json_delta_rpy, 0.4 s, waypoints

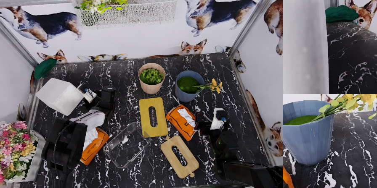R 344 -306 93, 97 -3 -25, -4 -100 -4, 93. L 507 281 58, 57 79 -24, 81 -59 -1, 18. Camera 79 5 843, 47 -2 -88, -8 -100 -2

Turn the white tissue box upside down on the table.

{"right": {"position": {"x": 0.0, "y": 0.0, "z": 0.1}}, "left": {"position": {"x": -27.5, "y": -29.7, "z": -39.4}, "rotation": {"roll": -7.5, "pitch": 5.4, "yaw": 0.6}, "grip": 0.21}}
